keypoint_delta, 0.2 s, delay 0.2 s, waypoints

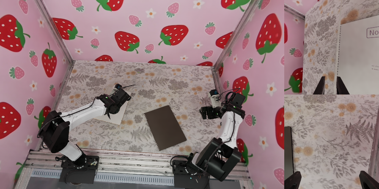R 378 819 415, -12 83 55, 98 1 20, 95. L -215 822 487, -40 63 66, 76 64 -15, 19. Camera 972, 0 85 53, 100 0 0

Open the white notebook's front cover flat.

R499500500498502499507500500 L395455530607528474600567480
